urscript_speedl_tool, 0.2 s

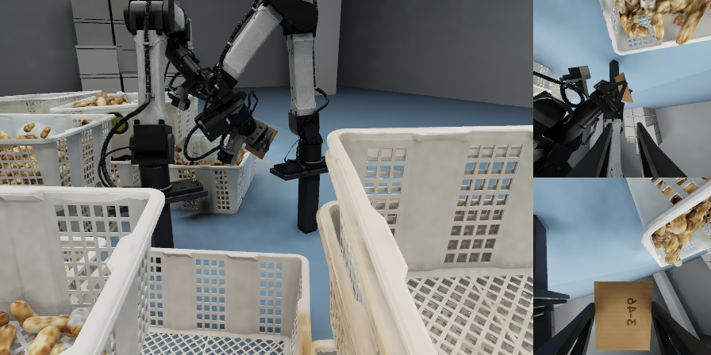R -30 239 1016, 28 66 69, -74 -31 59, 71. L -147 120 1054, 64 76 -10, 25 -8 97, 32. Camera 486, 0 32 95, 100 0 0

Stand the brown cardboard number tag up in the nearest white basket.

speedl(in_tool([0.026, 0.013, -0.051, -0.91, 0.00, -0.39]), a=5) # right
rq_move(74) # right
speedl(in_tool([-0.050, 0.035, 0.119, 0.26, -0.24, -0.44]), a=5) # left
rq_move(171) # left
